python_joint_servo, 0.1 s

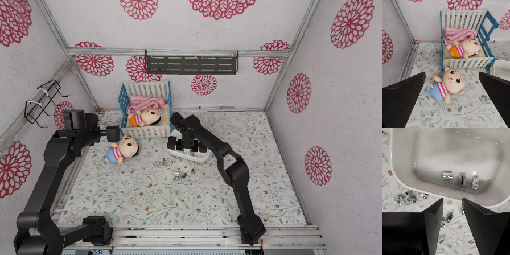R joints 37 121 110 -71 2 42, 357 -46 104, 13 5 -99, -9 -99 -6, 30. L joints 0 69 75 -45 1 0, 348 303 287, 77 -1 -63, -1 -100 1, 86. Camera -126 -65 881, 63 0 -77, -1 -100 0
right.servo_j([0.640, 2.120, 1.919, -1.236, 0.037, 0.728])
right.gripper.move(0.030)
left.servo_j([-0.002, 1.200, 1.306, -0.788, 0.014, -0.002])
left.gripper.move(0.086)

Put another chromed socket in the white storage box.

right.servo_j([0.685, 1.994, 1.672, -1.102, 0.080, 0.727])
right.gripper.move(0.032)
